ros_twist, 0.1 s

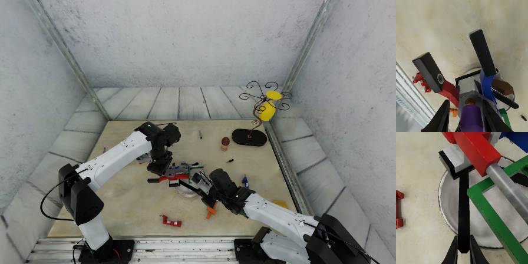R 206 -65 84, 33 62 -71, 88 -48 0, 15. L 265 95 167, -3 3 -100, 95 -31 -4, 36. Camera -55 -55 792, 66 -1 -75, -1 -100 0

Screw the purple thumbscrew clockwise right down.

right_twist: {linear: {x: 0.000, y: 0.000, z: 0.004}, angular: {x: 0.00, y: 0.00, z: 0.00}}
right_gripper: {position: 0.000}
left_twist: {linear: {x: 0.000, y: 0.000, z: 0.000}, angular: {x: 0.00, y: 0.01, z: -0.03}}
left_gripper: {position: 0.036}
